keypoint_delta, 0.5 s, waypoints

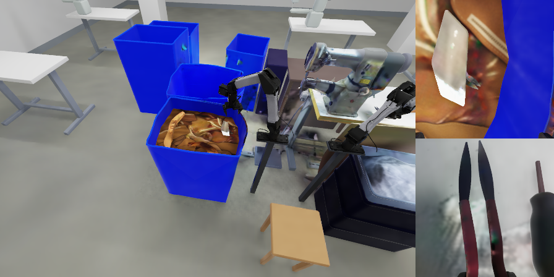R 1289 922 1043, 15 80 59, 97 -1 -23, 29. L 177 905 1059, 8 100 5, 99 -9 11, 89. Camera 951, 0 74 67, 100 1 0

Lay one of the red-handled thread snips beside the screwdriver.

R500517504494495504485498510 L462558500487511475476492497
